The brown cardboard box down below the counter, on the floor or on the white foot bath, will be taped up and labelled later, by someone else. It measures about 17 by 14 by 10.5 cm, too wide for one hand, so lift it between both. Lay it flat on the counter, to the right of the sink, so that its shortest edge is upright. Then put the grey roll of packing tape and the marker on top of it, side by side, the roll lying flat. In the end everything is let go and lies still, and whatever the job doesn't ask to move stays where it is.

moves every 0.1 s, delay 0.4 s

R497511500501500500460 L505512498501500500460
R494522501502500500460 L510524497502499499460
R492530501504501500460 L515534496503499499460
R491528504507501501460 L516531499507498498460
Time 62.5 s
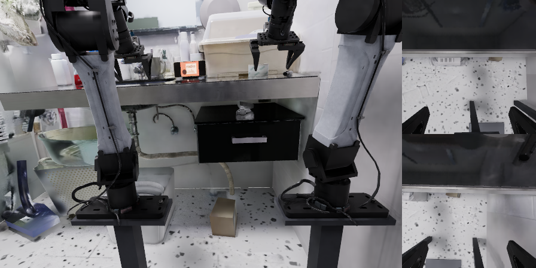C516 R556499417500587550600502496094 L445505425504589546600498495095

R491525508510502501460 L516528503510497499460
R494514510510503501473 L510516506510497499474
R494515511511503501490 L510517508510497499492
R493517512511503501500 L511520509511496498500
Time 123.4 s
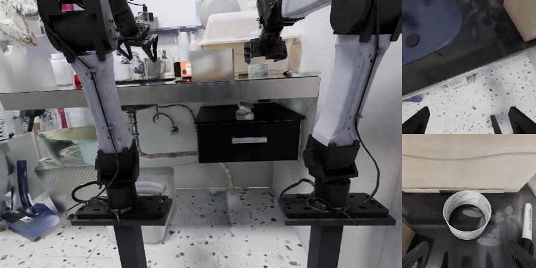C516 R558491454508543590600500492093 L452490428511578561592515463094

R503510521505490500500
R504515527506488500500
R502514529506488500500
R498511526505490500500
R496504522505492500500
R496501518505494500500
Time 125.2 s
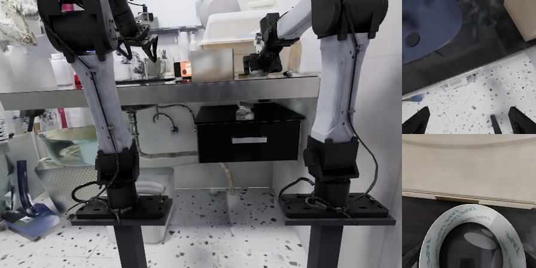C516 R558501469496540592600500505093 L452490428511578561592515464094

R501496502
R500498501
hold
hold
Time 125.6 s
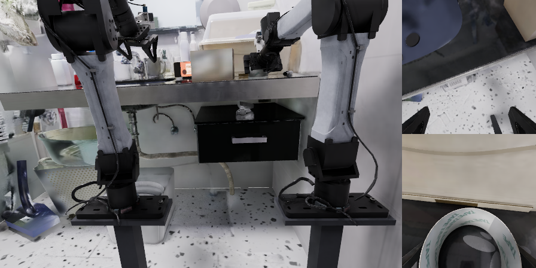C516 R559499470496538593600500505093 L452490428511578561592515464094

hold
hold
R500501500500500500476
R500501500500500500476
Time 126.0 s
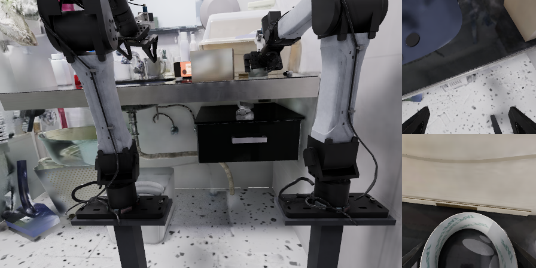C516 R559498470495536593600500506093 L452490428511578561592515464094

R500501500500500500487
R500501499500500500492
R500501499500500500492
R500501500500500500492
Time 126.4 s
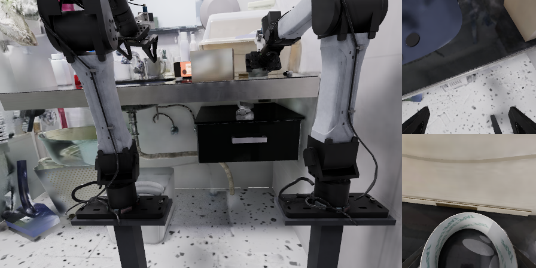C516 R559499470495536593600500506078 L452490428511578561592515464094

R498490495
R496478491
R492457483
R489438476
R488428469
R486429464
R489445464496501500490
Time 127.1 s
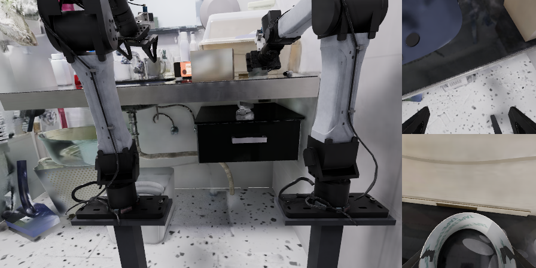C516 R559495470495537593600500506078 L452490428511578561592515464094

R493462468494502500490
R497490478492503500490
R498510488490503500490
R499521495490502500490
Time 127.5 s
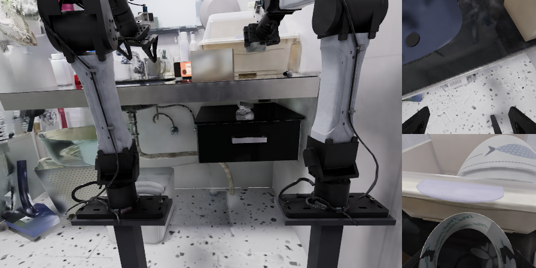C516 R554468463493530595600499508078 L452490428511578561592515464094

R499517496493502500490
R499508495496502500490
R499503495
R499502495
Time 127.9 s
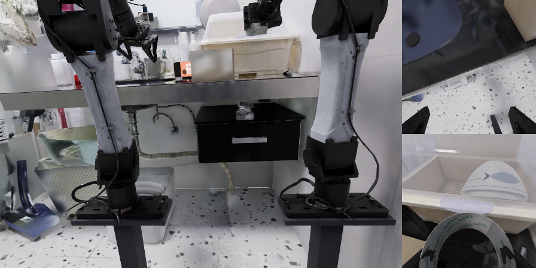C516 R554464459494533594600499507078 L452490428511578561592515464094

R500500496
R500498497
R500497498
R500496498
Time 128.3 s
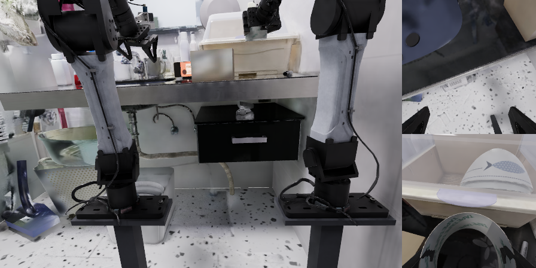C516 R553466459495537593600499506078 L452490428511578561592515464094

R500496498
R500496498
R500496498
R500497499
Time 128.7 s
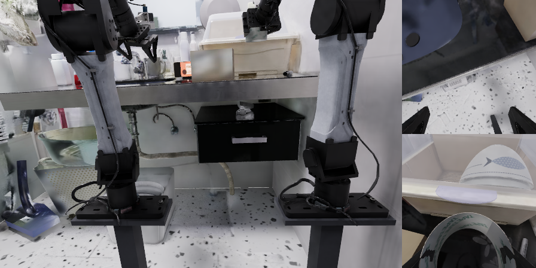C516 R553467458496538593600499505078 L452490428511578561592515464094

R500497499
hold
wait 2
R488500501500497500490
R476500501501494501490
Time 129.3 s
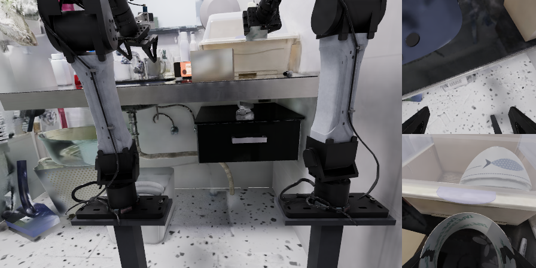C516 R553466458496537593600499505078 L452490428511578561592515464094

R462500502501491501490
R456501504501490501490
R457501506501491501490
R458502509501492501490
R457504511501492500490
R458505511501492500490
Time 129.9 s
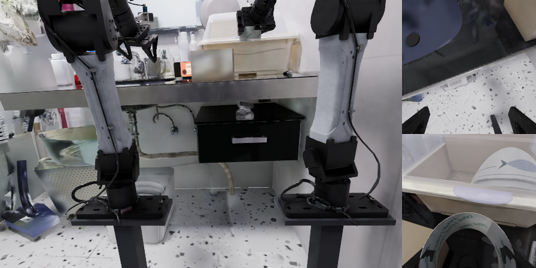C516 R543466456487537592599500514078 L452490428511578561592515464094

R457504511501492500490
R456503511502492501490
R457502511502492501490
R459504510502492501490
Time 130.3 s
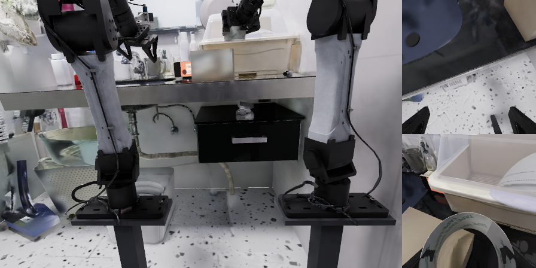C516 R529466456477536590597500525078 L452490428511578561592515464094

R463505510501493500490
R468506510501494500490
R472506510501495500490
R479506509501496500490
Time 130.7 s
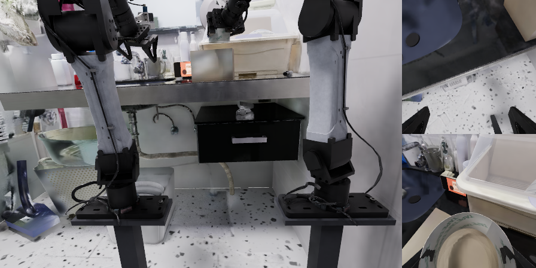C516 R516466457468536588594500535078 L452490428511578561592515464094

R485509508
R489511508
R490513508
R491517507
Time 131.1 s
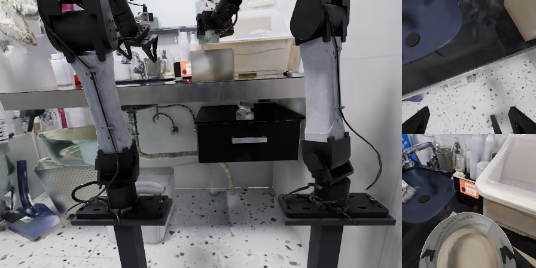C516 R508467457463536586592500540078 L452490428511578561592515464094

R492515505500498500490
R493513505
R494510503
R496504502
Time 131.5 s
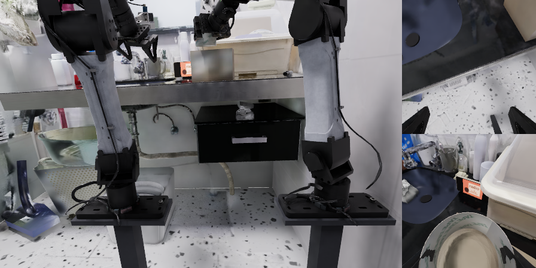C516 R506470458462535585591500541078 L452490428511578561592515463094

R497503501
R497504501
R497503501
R497504501
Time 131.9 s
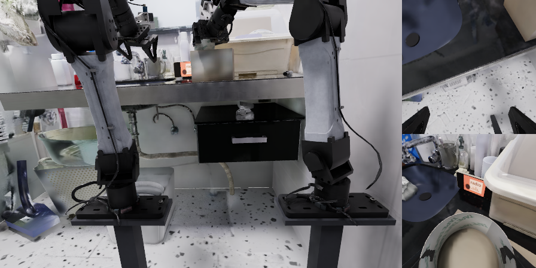C516 R505473459462535585591500541078 L452490428511578561592515463094

R497504501
R497504501
R498504501
R498504500
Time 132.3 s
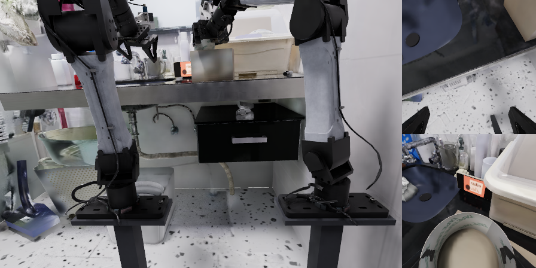C516 R505473459462535586591500541078 L452490428511578561592515463094

R498504500
R499504500
R499504500
R499504500
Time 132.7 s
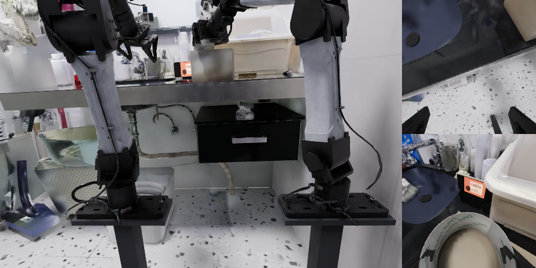C516 R504472459461534586591500541078 L452490428511578561592515463094

R499504500
R499504500
R499504500
R499503500
R499503500
R499503500499500500517
R499503500499500500517
R500503500499500500512
R501501501
R502501501
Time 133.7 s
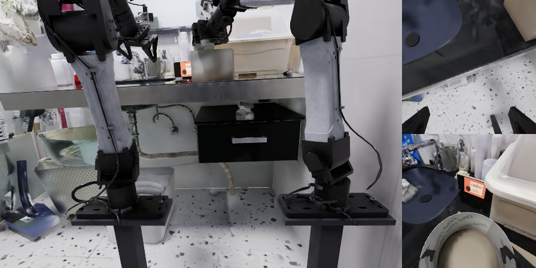C516 R504472459461534586591500541082 L452490428511578561592515463094

R502500501
R506497492
R511493483
R519489471
R526479462501503501500
R527474461502504502500
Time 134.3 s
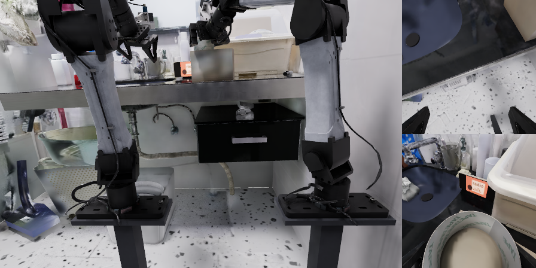C516 R503473459460535585591500542094 L452490428511578561592515463094

R534479471501509502500
R541491481497514501500
R543503490495517500500
R548507494493519499500
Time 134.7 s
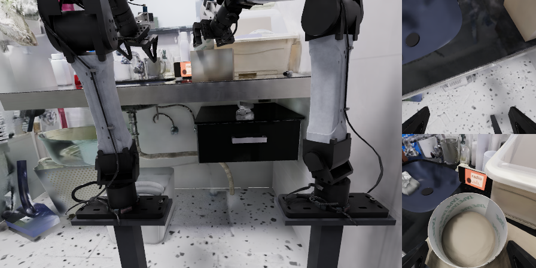C516 R509471450461536585591500542094 L452490428511578561592515463094

R554506496493522499500
R552502496494521500500
R553499495496521501500
R554496494497522501500
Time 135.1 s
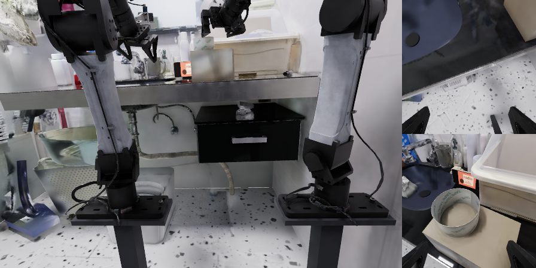C516 R518469444469538587595502533094 L452490428511578561592515463094

R552492494498520501500
R552494495498521501500
R552497497498521501500
R550500498498520501500
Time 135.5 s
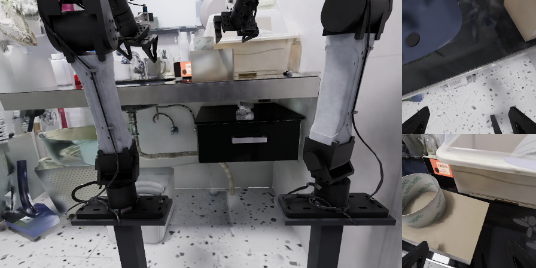C516 R531474445486546588599502514094 L452490428511578561592515463094

R550503500497520501500
R550506502497520501500
R550509504497520500500
R548513508497520500500
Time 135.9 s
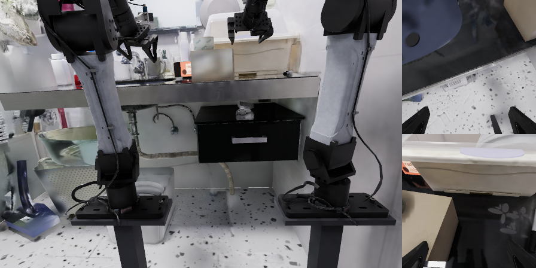C516 R545475445502551586600502496094 L452490428511578561592515463094

R547518510496519500500
R545521511495518500500
R536518508496515499500
R531516507497513499500
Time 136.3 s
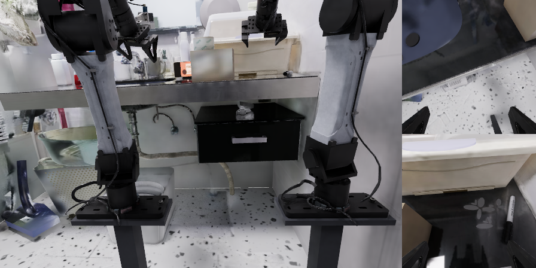C516 R559478447517554583598503478094 L452490428511578561592515463094

R528513505498512499500
R528511505498512499500
R526509506499511499500
R522507506499509499500
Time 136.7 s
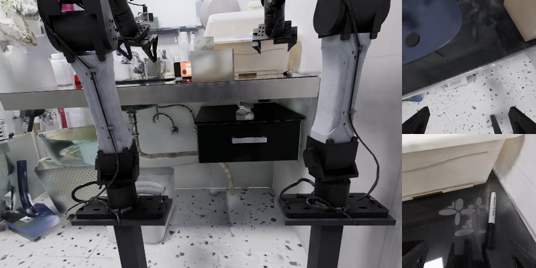C516 R569484450527558577594502465094 L452490428511578561592515463094

R519505504500508499500
R518503503500508498500
R517502503500508498500
R517503504500508498500
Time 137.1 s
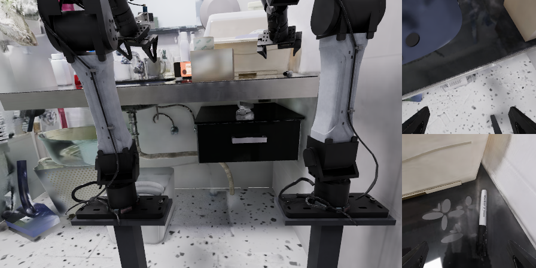C516 R575488451533561572591501458094 L452490428511578561592515463094

R518503504500508499500
R516500503501507499500
R513497501502506498500
R510495501502505498500
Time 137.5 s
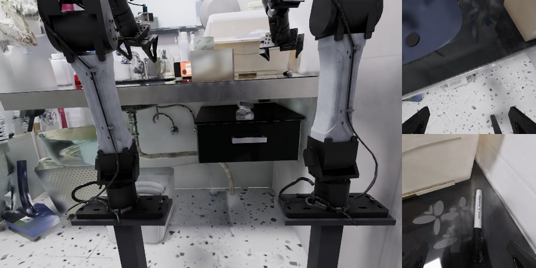C516 R577490452536562570589500455094 L452490428511578561592515463094

R509495501502504498500
R509495501502504498500
R509495501502504498500
R508495501502503499500
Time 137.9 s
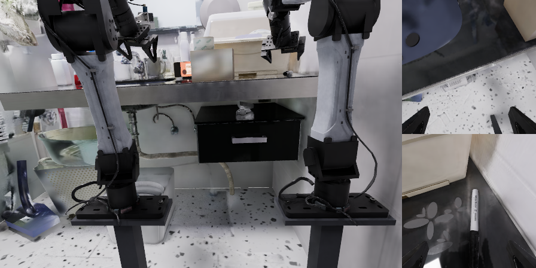C516 R579491453537562569588500452094 L452490428511578561592515463094

R506496502502502499500
R503496502
R501497502
R500498501
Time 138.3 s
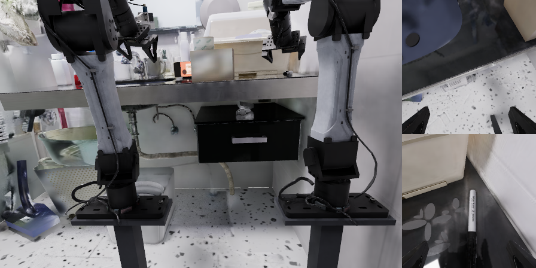C516 R580491453540562568587499451094 L452490428511578561592515463094

hold
hold
hold
R504505506500501500460
